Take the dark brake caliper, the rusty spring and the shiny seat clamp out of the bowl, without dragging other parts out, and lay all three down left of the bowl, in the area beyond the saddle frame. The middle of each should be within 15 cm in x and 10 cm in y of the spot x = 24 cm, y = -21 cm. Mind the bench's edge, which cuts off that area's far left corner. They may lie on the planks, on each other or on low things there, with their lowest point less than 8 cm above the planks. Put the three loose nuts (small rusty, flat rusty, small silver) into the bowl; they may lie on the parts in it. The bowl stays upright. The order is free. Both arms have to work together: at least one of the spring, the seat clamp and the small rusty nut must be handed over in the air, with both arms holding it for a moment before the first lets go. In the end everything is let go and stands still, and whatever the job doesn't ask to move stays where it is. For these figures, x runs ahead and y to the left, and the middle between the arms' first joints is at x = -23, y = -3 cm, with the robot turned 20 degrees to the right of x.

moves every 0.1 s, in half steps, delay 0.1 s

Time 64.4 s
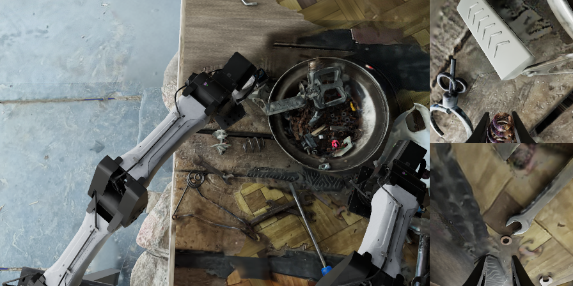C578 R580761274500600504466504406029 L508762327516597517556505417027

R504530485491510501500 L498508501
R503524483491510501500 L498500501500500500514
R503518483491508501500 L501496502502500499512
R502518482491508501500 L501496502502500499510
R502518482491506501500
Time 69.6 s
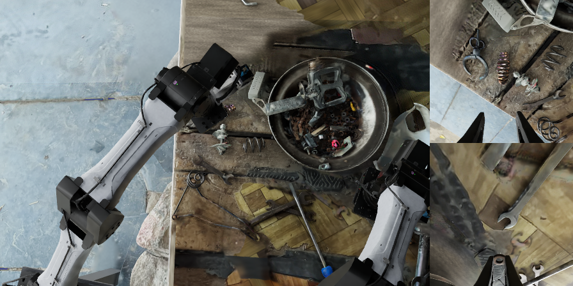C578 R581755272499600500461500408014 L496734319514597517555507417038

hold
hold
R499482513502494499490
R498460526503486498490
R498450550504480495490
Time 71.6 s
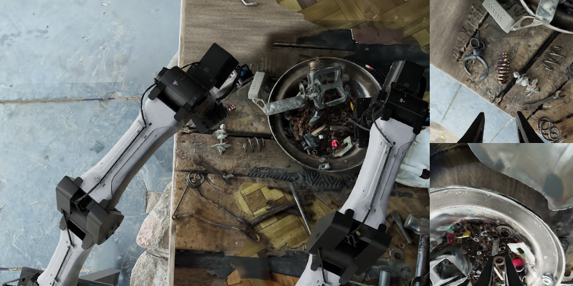C578 R581745311505599513505512401014 L496734319514597518555507417038

R492556510
R496542515
R497534517
R496534515
R494534512
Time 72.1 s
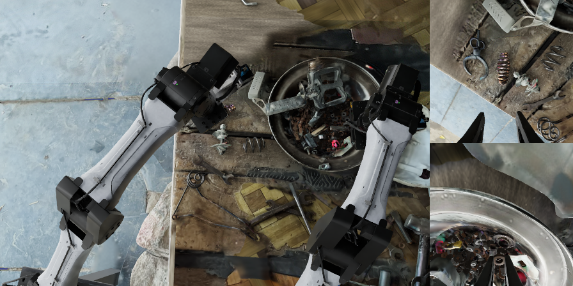C578 R581751311505599512506512401014 L496734319514597518555507417038

R494530512
R494526512500496500514
R492524510500496500512
R492524510500496500510
R492524510
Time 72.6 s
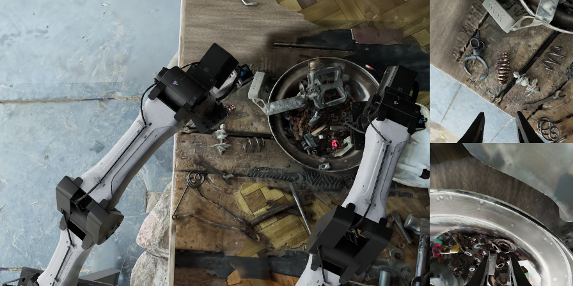C578 R581753311505599512506512401025 L496734319514597518555507417038

R491524509
R493524507
R492522506
R493518505
R497516502
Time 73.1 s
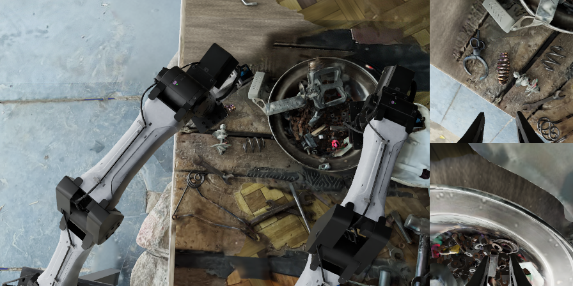C578 R581754312505599513507512401025 L496734319514597518555507417038

R499514498
R500512497
R500506497
hold
hold
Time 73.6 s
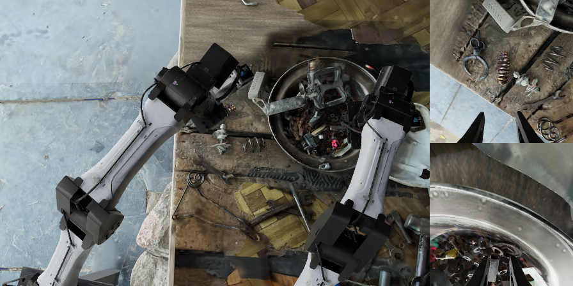C578 R580756312505599512508512401025 L496734319514597518555507417038

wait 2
R498468494
R496436488
R494394467
R492362450
R489350432
R491370448
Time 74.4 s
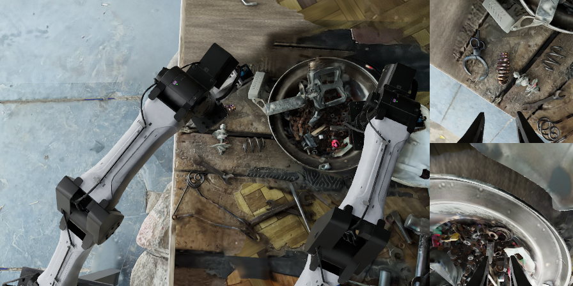C578 R579748309504599510508509401025 L496734319514597518555507417038

R495374447506502498500
R496414459
R497442468
R498454480
R500458486506502498500
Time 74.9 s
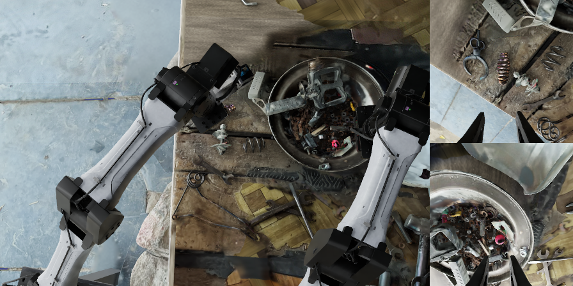C578 R578735303504599509508509401025 L496734319514597518555507417038

R500458490508502497500
R501458492508502497500
R501462492506502498500
R501476494
R500490497
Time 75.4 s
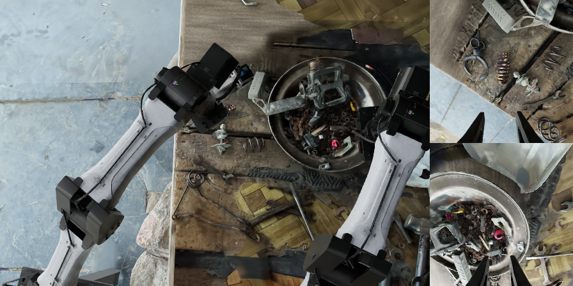C578 R578730301505599511508511401025 L496734319514597518555507417038

hold
hold
hold
hold
hold
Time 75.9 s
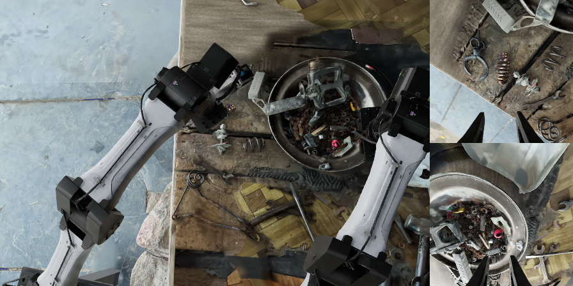C578 R578729301505599511508511401025 L496734319514597518555507417038

hold
hold
hold
hold
hold
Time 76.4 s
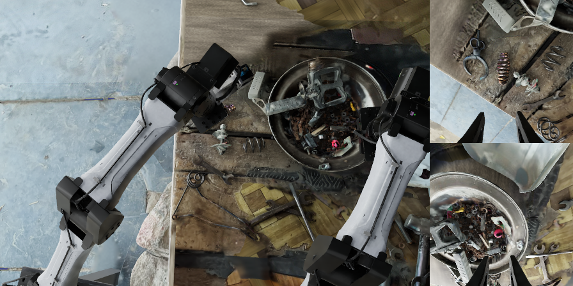C578 R578729301505599512508511401025 L496734319514597518555507417038

hold
hold
hold
hold
hold
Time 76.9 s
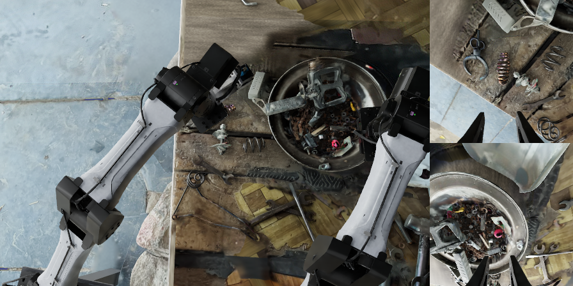C578 R578729301505599512508511401025 L496734319514597518555507417038

done
